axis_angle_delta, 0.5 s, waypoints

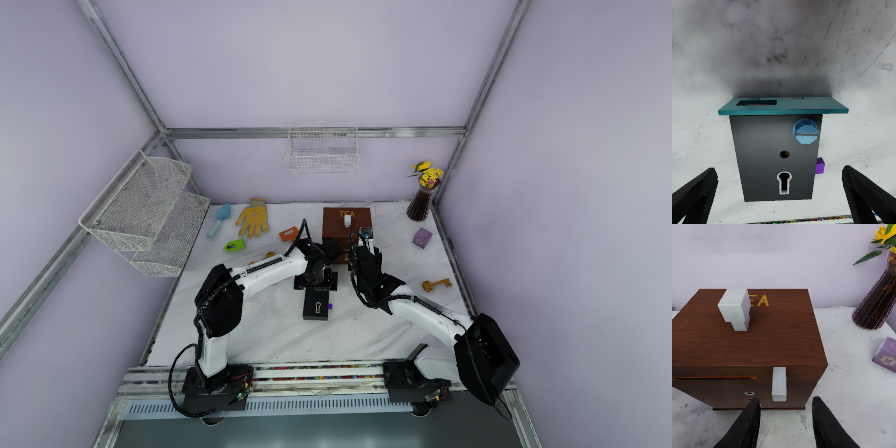R 350 -153 204, 92 -5 -39, -4 -100 2, 39. L 263 5 90, 7 -2 -100, -6 -100 1, 95. Camera -109 -49 904, 63 -2 -78, -3 -100 0

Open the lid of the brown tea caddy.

right position: 1.8 0.4 -0.9; rotation: 0.47 -0.62 0.63 1.5; gripper: 4.0
left position: 0.0 0.0 -0.1; rotation: 0.77 0.64 -0.01 0.2; gripper: 9.5
